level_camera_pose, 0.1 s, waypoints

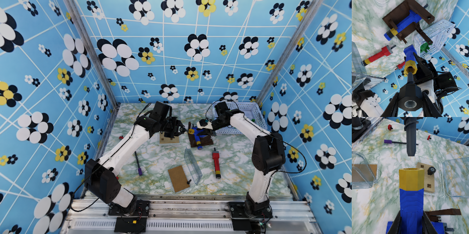R 126 721 481, -83 55 -6, -21 -20 96, 26. L 31 636 441, 70 66 29, 14 -52 84, 28. Camera 896, 0 77 64, 100 0 0
R532680370417555494479480596026 L508659360570566529514448584028

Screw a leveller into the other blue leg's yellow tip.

R532680370417556494479480596000 L508659361569566529514448584000
